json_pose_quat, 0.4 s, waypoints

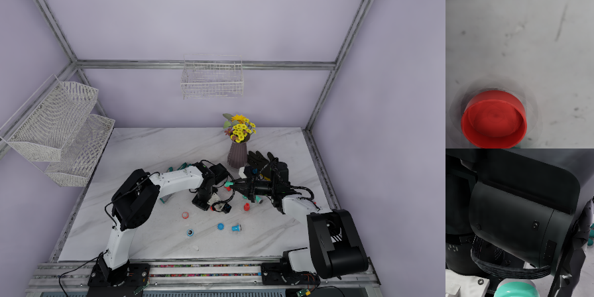R 275 -106 158, 24 95 -22, 97 -25 -1, 17. L 258 9 16, -1 1 -100, -87 50 1, 39. Camera -128 -52 866, 64 -1 -77, -1 -100 1
{"right": {"position": [0.275, -0.106, 0.158], "rotation": [0.385, -0.618, -0.478, -0.492], "gripper": 0.017}, "left": {"position": [0.258, 0.009, 0.016], "rotation": [0.001, 0.500, -0.866, -0.008], "gripper": 0.039}}

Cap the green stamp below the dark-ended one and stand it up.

{"right": {"gripper": 0.000}, "left": {"position": [0.259, 0.007, 0.013], "rotation": [0.000, 0.501, -0.866, -0.003]}}
